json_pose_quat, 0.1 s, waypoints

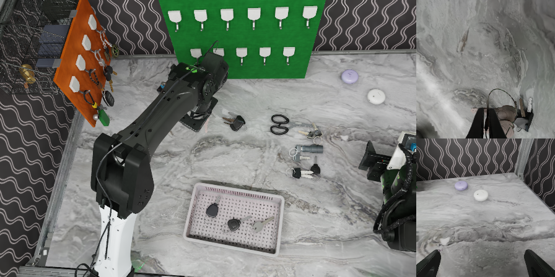R 364 -343 88, 93 -16 -33, -18 -98 -4, 90. L 441 153 101, 22 22 -95, 87 -49 9, 5. Camera -3 -1 868, 44 13 -89, 7 -99 -11
{"right": {"position": [0.364, -0.343, 0.088], "rotation": [0.038, 0.812, -0.087, 0.576], "gripper": 0.090}, "left": {"position": [0.441, 0.153, 0.101], "rotation": [0.039, -0.850, -0.503, -0.154], "gripper": 0.005}}

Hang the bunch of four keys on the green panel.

{"left": {"position": [0.461, 0.164, 0.181], "rotation": [-0.079, -0.869, -0.409, -0.267], "gripper": 0.001}}
